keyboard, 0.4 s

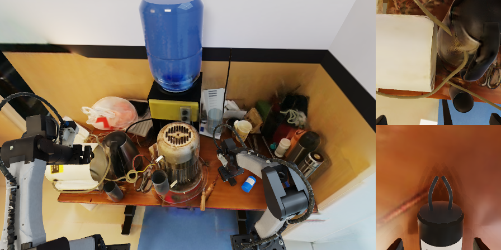R 187 855 435, 0 99 17, 91 -6 40, 63. L -409 578 373, -4 88 48, 100 2 4, 93. Camera 879, -1 74 67, 100 1 0

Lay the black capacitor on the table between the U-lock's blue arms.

R> x43
